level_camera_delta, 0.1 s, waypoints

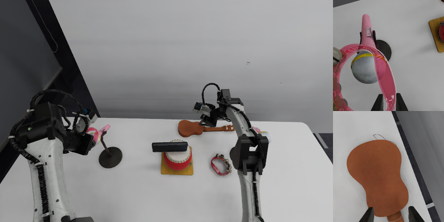R 192 747 606, -53 80 28, 33 -11 94, 41. L -282 552 341, 17 87 46, 95 -2 -31, 16. Camera 840, 0 74 67, 100 0 0

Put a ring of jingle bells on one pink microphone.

R499500500500499500501 L510485515511506498484
